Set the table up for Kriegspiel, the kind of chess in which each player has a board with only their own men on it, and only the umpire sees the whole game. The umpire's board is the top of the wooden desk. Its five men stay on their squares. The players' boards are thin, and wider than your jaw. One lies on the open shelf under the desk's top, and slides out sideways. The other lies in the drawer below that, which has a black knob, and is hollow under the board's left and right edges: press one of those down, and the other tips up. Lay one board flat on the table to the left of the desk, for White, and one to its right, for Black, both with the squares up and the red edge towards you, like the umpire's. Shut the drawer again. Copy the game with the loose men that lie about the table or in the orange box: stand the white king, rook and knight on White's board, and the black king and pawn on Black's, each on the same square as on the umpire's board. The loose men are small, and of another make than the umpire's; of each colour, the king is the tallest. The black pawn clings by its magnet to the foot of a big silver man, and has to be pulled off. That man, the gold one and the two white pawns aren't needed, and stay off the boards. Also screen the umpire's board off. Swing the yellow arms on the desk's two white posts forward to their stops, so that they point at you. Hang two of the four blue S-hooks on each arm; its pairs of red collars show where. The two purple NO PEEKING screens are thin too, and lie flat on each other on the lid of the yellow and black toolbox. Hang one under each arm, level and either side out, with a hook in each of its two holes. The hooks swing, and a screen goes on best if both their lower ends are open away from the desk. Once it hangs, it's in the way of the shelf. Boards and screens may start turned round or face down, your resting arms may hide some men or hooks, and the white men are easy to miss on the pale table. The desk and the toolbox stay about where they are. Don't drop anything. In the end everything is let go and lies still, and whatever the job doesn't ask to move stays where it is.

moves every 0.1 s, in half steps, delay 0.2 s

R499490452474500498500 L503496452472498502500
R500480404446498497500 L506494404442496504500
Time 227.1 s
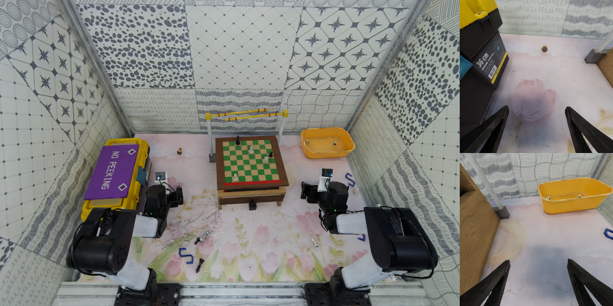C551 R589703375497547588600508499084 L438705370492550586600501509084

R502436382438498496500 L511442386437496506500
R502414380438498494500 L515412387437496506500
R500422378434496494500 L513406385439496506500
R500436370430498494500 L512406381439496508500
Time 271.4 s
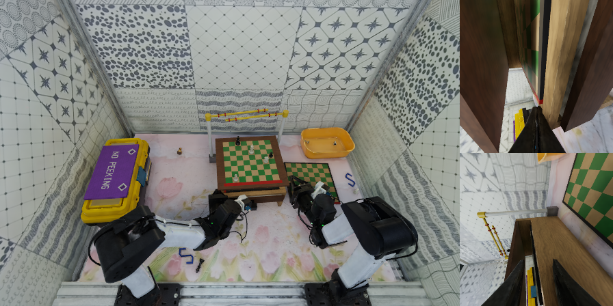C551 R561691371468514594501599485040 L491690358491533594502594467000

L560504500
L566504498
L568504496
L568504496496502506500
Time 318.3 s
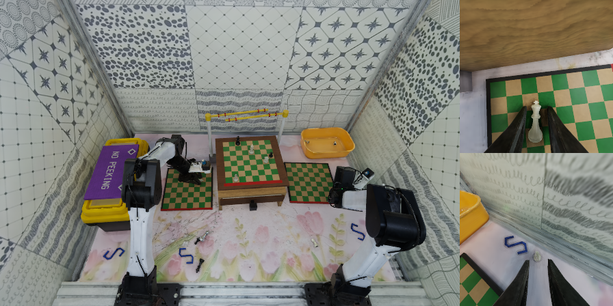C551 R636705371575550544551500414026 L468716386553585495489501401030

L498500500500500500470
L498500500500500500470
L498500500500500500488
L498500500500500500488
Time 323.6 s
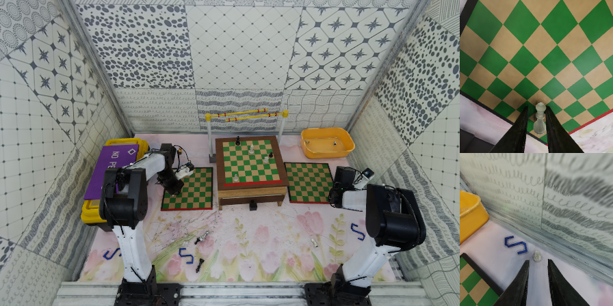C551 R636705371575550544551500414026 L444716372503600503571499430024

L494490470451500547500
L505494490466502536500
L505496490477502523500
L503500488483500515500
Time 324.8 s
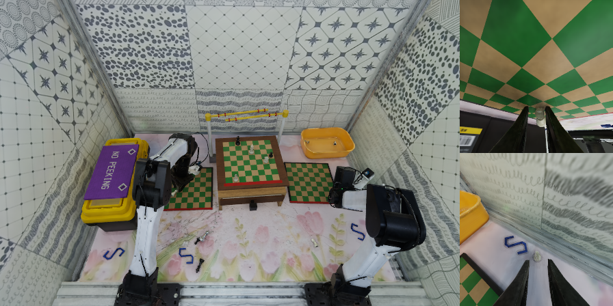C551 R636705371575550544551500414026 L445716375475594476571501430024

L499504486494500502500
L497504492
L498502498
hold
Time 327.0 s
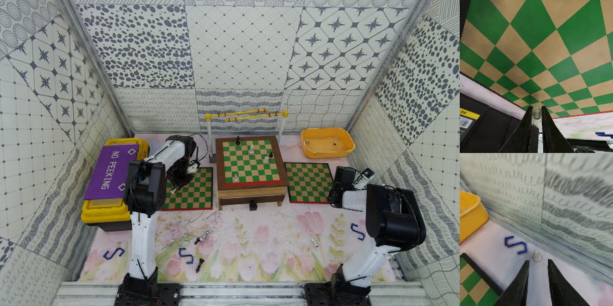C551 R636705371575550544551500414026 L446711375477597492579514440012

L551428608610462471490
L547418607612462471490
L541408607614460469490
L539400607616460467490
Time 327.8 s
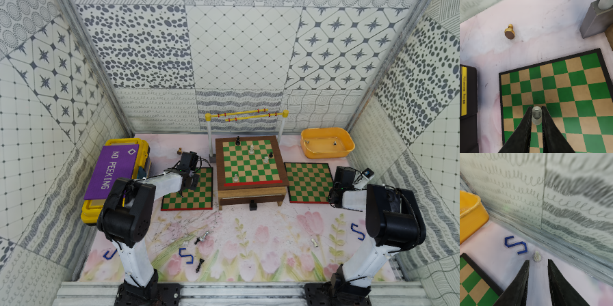C551 R636705371575550544551500414026 L455709384484579559596527489012

L521384549611468457490
L520402537601472458490
L518438527576480469490
L515464519556486476490
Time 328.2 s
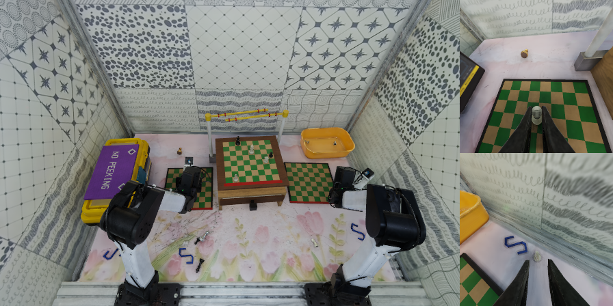C551 R636705371575550544551500414026 L458707386482552583598514512012

L511474521539492484490
L507492514525496490490
L505492512516498493490
L507490508510500495490
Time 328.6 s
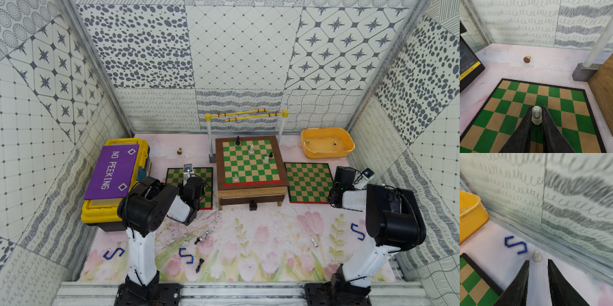C551 R636705371575550544551500414026 L458709387479537590598504521012

L508490505506502496490
L508490505504502496490
L508492505504502496490
L508492505504502496490
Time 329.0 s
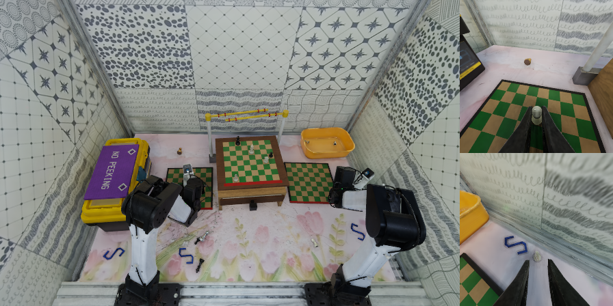C551 R636705371575550544551500414026 L458709387478534591597502522012

L508492505
L508492505
L508492505
L508492505
L506492502
L504492502
L504492502
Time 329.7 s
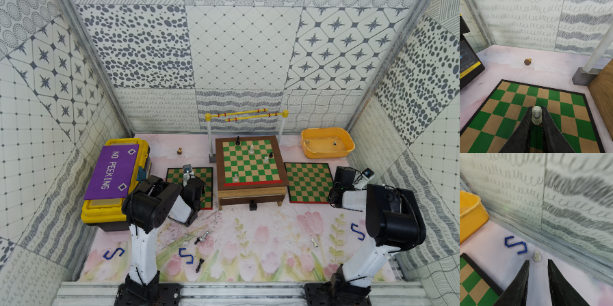C551 R636705371575550544551500414026 L458709387479534591597501522012

L502492502
L500492504
L500492504
L500492504
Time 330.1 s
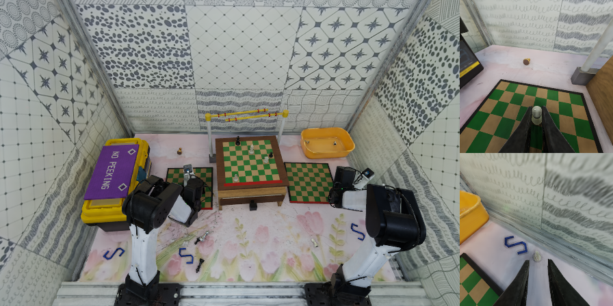C551 R636705371575550544551500414026 L459709387480534592598501521012

L498492502
L498492502
L498494502
L498494502
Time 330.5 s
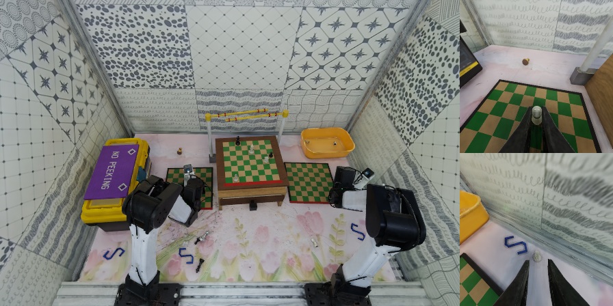C551 R636705371575550544551500414026 L459709388480534592598500521012

L498496502
L498496502
hold
L498496502
hold
L498496502
L498496502
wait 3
L500502500
L500510500
L500510500
L500510500
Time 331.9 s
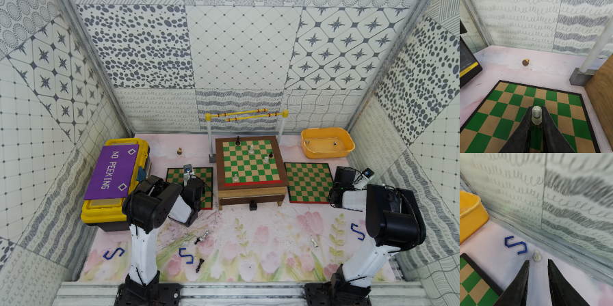C551 R636705371575550544551500414026 L459709388480533592598500521012

L498514500
L498516498
L498516498498500502518
L498516498498500502518
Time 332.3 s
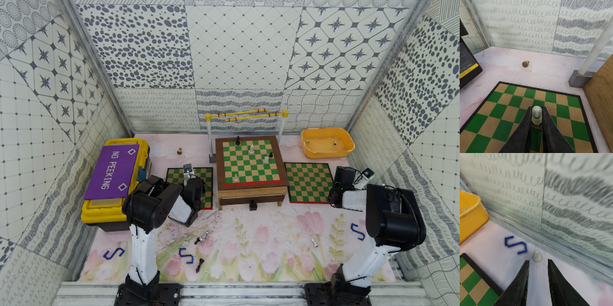C551 R636705371575550544551500414026 L460708388480532593598499521012

L498514498498500502515
L500506500
hold
hold
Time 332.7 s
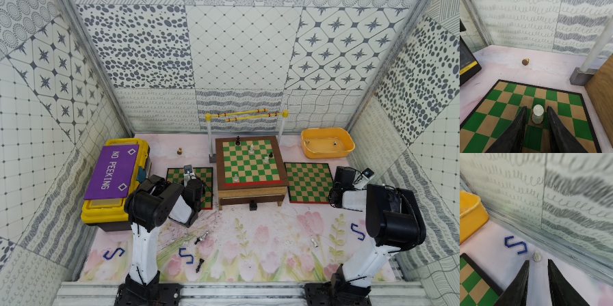C551 R636705371575550544551500414026 L460710388480533592598500521029

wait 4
R501506522506476498500 L498480494494500504500
R501510546510452497500 L497460488486500507500
R514530531506452498500 L493442480478504507500
R519546513498460500500 L494430476474508504500
R511546509496472500500 L481434447458516503500
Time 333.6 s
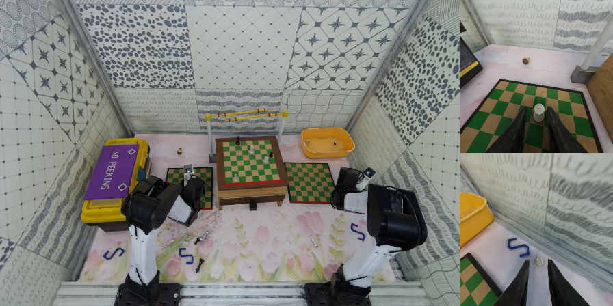C551 R638706373571548551558502418026 L459708387480536591598502521029

R503540512498480500500 L473444418440524502500
R497532516500484502500 L453436393434528500500
R499528514500490502500 L448428378432528498500
R495518514500492502500 L448430372432530496500
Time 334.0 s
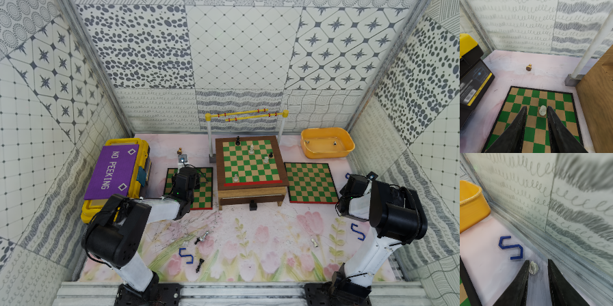C551 R642712373566549557565500424026 L456690382485546587599504515029

R497512512502494502500 L452434367432530494500
R497506512502494500500 L456430379442526494500
R497506512502494500500 L459420389454522493500
R497506510502494502500 L465424420472516494500
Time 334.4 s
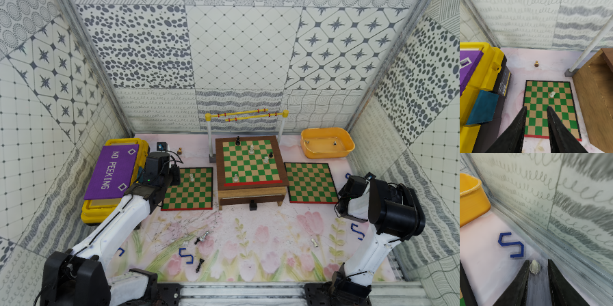C551 R642714373565550557567500425026 L445669370493562578600503506029

R497508510502494502500 L469428448488508495500
R497506508 L488462463492506495500
R498504506 L502488472492506495500
L508500474492506495500
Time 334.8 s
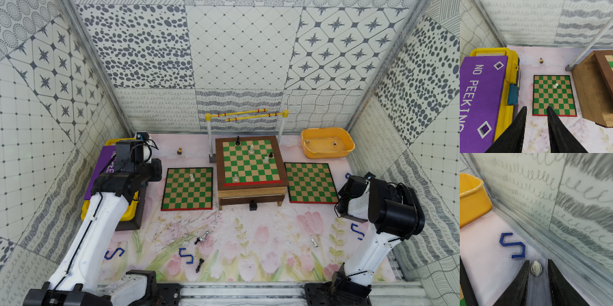C551 R642715374564550559568500426026 L436654363496568573600502503029

L507498480496506496500
L505494484
L505492486
L505492486
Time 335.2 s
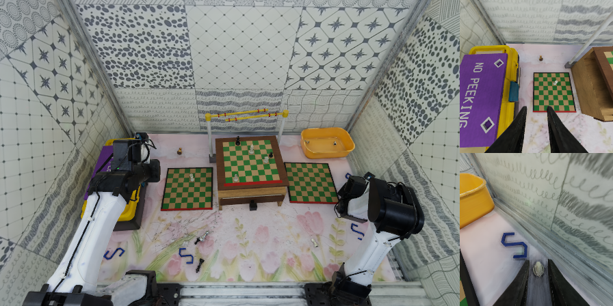C551 R642715375563550560569501427026 L436654361498571571600502501029

L503492490
L502494496
hold
hold
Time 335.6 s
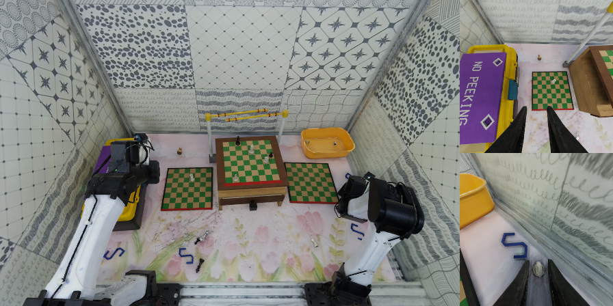C551 R642715375563550560569501427026 L437653359500570571600501500029

hold
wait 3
R500500498500500500474
R500500498500500500474
R500500498500500500490
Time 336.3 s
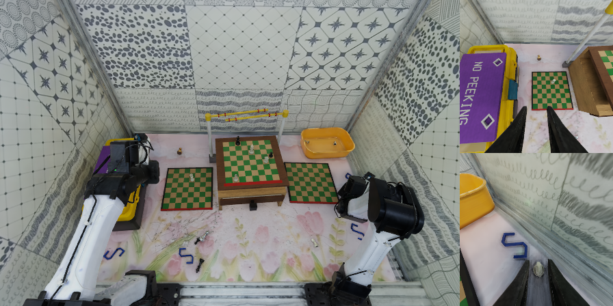C551 R642715375563550560569501427018 L437653359500570571600500499029

R500500498500500500493
R500500498500500500493
R500500498500500500493
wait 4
R497474490494502502493
R491450479488502503493
R458422465484502505493
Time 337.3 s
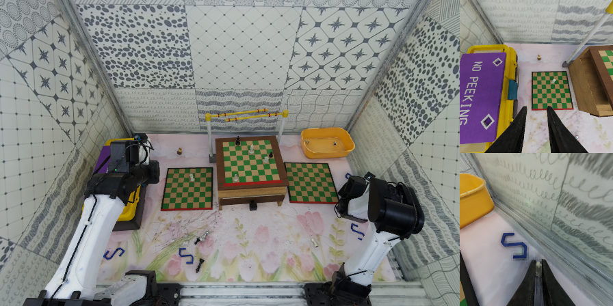C551 R642715375563550560569501427008 L437653359500571571600500499029

R427402455486500503493
R389420445484498505493
R366454431478496507493
R359488419474496506493
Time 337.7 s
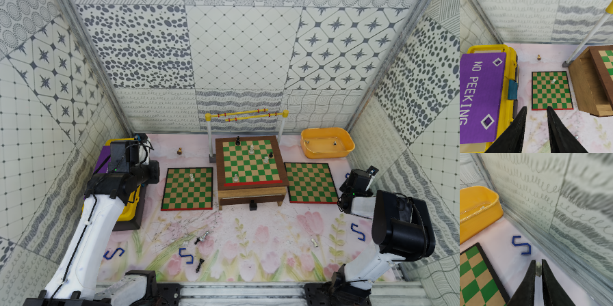C551 R635700372562551560570500429008 L437653359500571571600500499029

R363500413474496506493
R367502411478496503493
R371498416480496501493
R371494418486494499493
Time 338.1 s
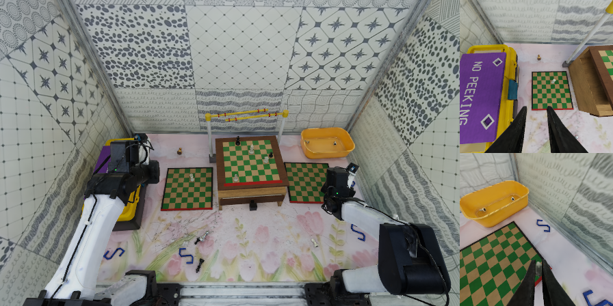C551 R609693366553557563578498437008 L437653359500571571600500499029

R375484424490494499493
R374470434498492500493
R373466442502492498493
R369472445502490498493
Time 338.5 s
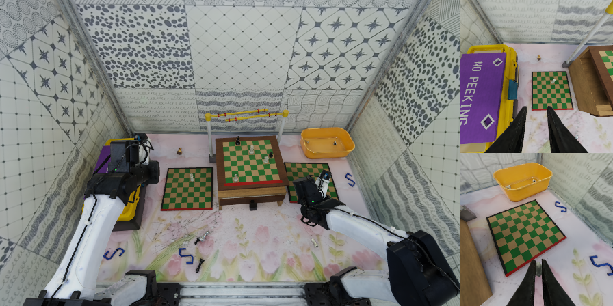C551 R583693356543562565586495449008 L437653359500570571600500499029

R369480449500488494493
R369482453502488494493
R366480457504488494493
R364480463506486494493
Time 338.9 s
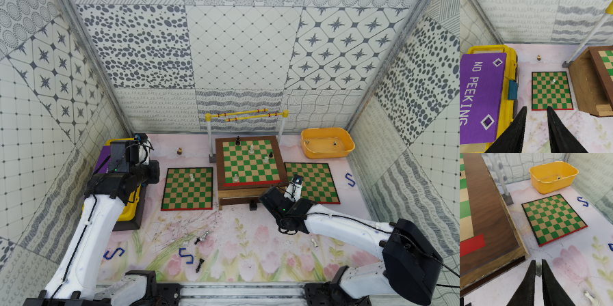C551 R556690350531563571592497462008 L437653359500570571600500499029

R362482467508486493493
R359484475510486493493
R357486481510486493493
R356492491513484491493
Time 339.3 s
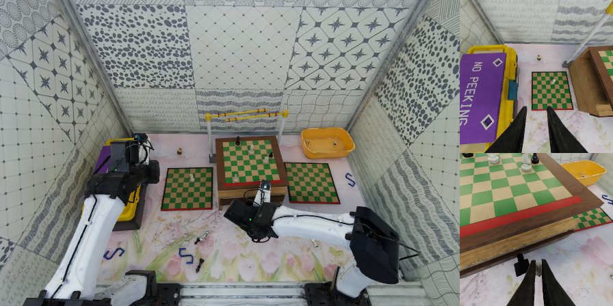C551 R528689345521563575597499474008 L437653359500570571600500499029

R356498499513484489493
R358508525513486489493
R361518547515486489493
R383528581515490489493
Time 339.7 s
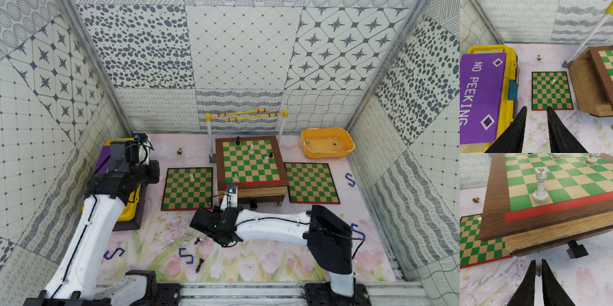C551 R500691344511560579599502484008 L437653359500570571600500499029

R399534604517492489493
R428536620515496491493
R452536625515498491493
R471532604512500493493
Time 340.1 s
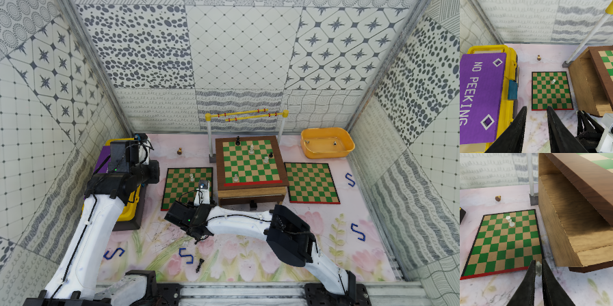C551 R478699356506556582600503491008 L437653359500570571600500499029

R477528583512500495493
R484526555510500497493
R484526533508500497493
R493530516504500494493
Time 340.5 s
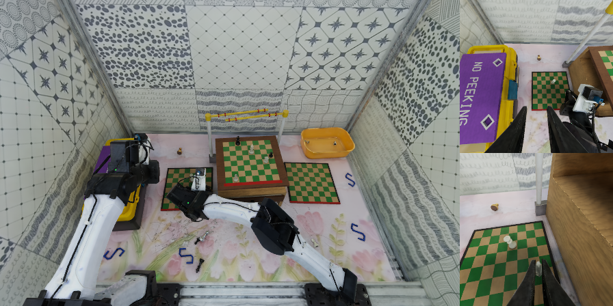C551 R474706375508552585599503489008 L437653359500570571600500499029

R500532506502500494493
R506524500502500494493
R506516498502502494493
R508514499501502492493
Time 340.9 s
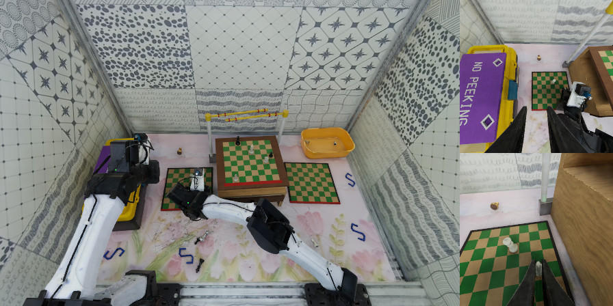C551 R472710377507551586599503490008 L437653359500570571600500499029

R508510499501502492493
R508510499501502492493
R508510499500502494493
R508508499500502494493
R508504499500502494493
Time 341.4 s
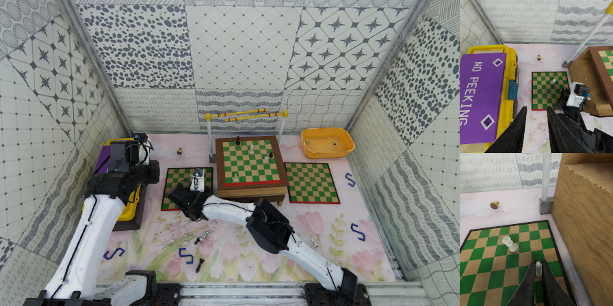C551 R472711377507550586600503491008 L437653359500570571600500499029

R506500498
R504498500
hold
R500496500
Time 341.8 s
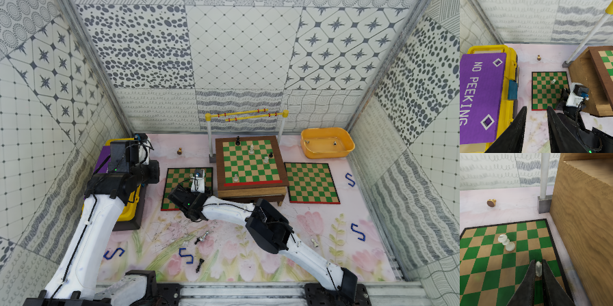C551 R473712377508550586599501490008 L437653359500570571600500499029

R500496500
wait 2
R496502496
R492506493
R492506493
R492506493
R495506492
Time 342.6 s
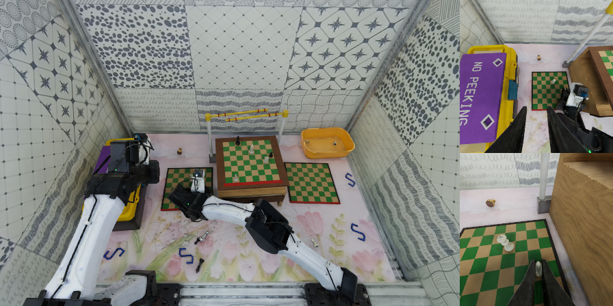C551 R473712377509550586599500490008 L437653359500570571600500499029

R494504494
R494502494502500502528
R494502496502500502528
R496500498502500502521
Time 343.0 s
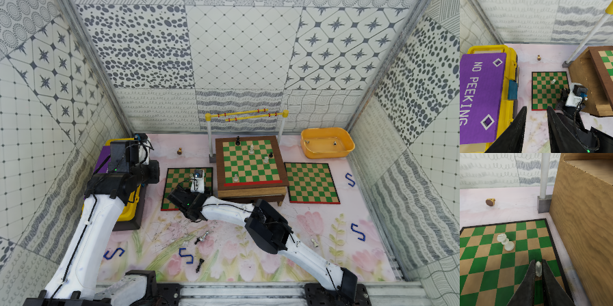C551 R473713377509550586599499490011 L437653359500570571600500499029

hold
hold
hold
hold
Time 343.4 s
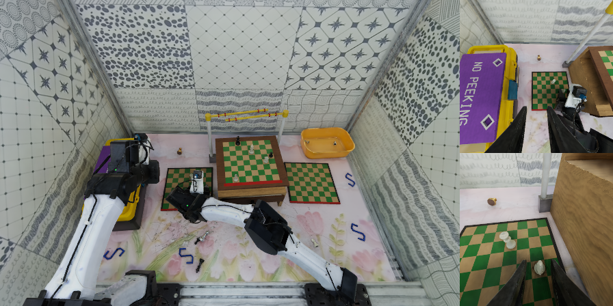C551 R473713376509550586599500490034 L437653359500570571600500499029

hold
R502504500
R504504500
R504504498
